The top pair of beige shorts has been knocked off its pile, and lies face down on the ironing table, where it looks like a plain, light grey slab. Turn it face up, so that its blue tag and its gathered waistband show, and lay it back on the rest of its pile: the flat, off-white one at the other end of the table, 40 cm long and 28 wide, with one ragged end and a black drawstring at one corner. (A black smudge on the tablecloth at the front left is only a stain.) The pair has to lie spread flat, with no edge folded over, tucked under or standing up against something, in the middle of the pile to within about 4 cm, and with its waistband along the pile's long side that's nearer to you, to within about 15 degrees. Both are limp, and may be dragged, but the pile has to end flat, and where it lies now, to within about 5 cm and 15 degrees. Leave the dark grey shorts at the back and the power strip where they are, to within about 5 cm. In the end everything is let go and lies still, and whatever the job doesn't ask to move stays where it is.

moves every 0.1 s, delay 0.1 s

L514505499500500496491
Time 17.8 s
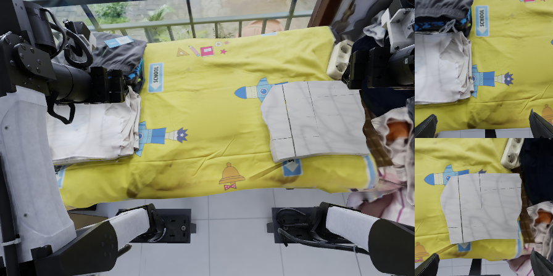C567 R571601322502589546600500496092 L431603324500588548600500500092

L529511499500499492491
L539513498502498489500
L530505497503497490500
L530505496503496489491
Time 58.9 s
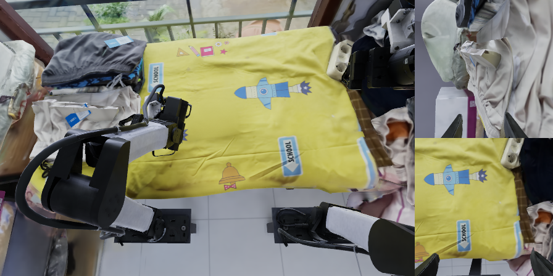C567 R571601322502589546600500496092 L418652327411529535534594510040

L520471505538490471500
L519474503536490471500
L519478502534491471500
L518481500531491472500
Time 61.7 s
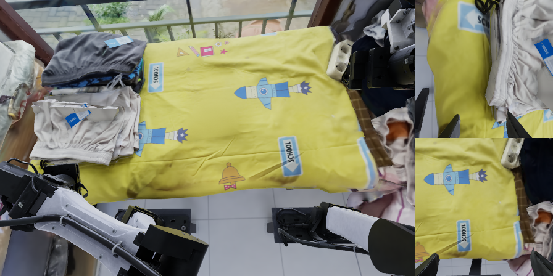C567 R571601322502589546600500496092 L393644285461583540496455589044

L497490515512507500500
L497489514512507500500
L497489514512507500500
L496489514512507500500
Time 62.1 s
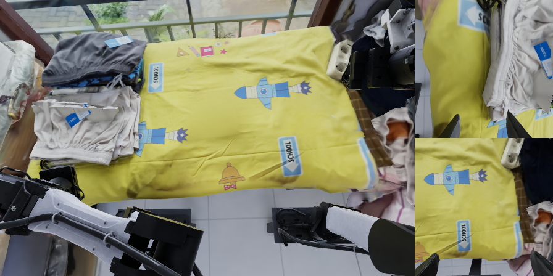C567 R571601322502589546600500496092 L392645284464583543490450586044

L498487515510508502500
L499485517509509504500
L500484517508509506500
L499483516507508507500
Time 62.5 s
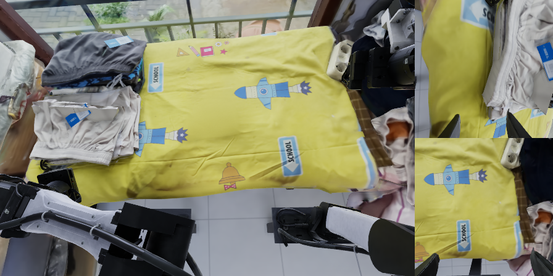C567 R571601322502589546600500496092 L391647283468583546486448584044

L499483515507508507500
L499483515507508507500
L501485514506507505500
L501488511504506504500
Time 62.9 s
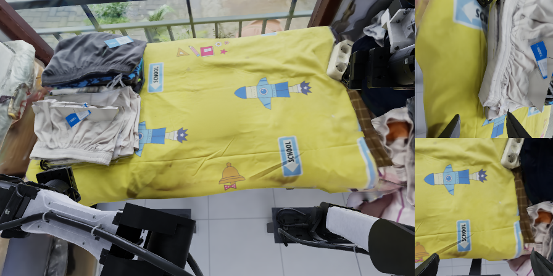C567 R571601322502589546600500496092 L391645285467581549490445583044

L500491507503504503500
L498492504502502503500
L498493502
L498495501
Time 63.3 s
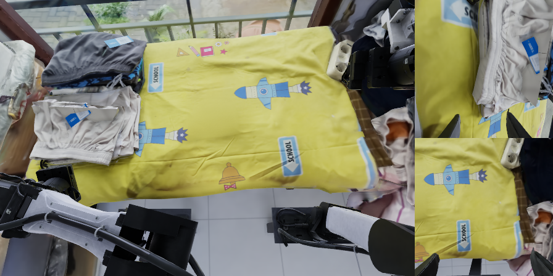C567 R571601322502589546600500496092 L391644287468578553494442582044

L498498500
hold
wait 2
L494506501504504499500
L489512503509508499500
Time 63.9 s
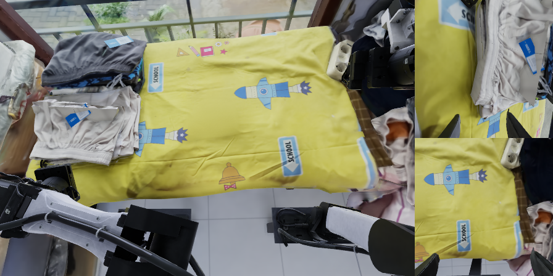C567 R571601322502589546600500496092 L390642288466577555497441581044

L488520506513512498500
L493528509514515496500
L500536514512515495500
L503535516511512496500
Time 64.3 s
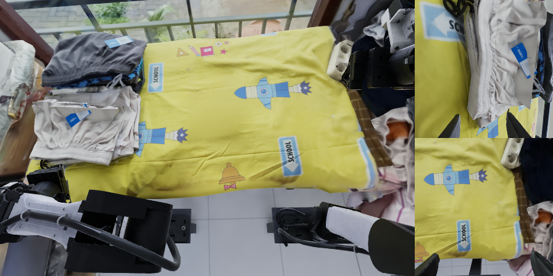C567 R571601322502589546600500496092 L383647289471570565505433574044

L506532514508509495500
L510527510506506493500
L511523509503503494500
L511522510502502494500
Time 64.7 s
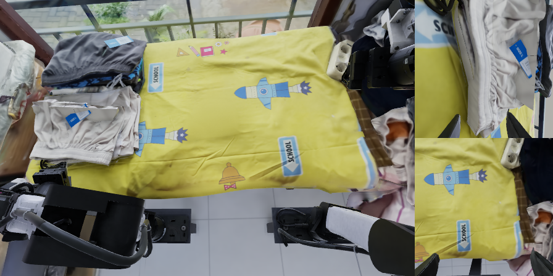C567 R571601322502589546600500496092 L380653293475564572512428568044

L512522509501500493500
L512523506500499491500
L512522504500498491500
L511522504499498492500
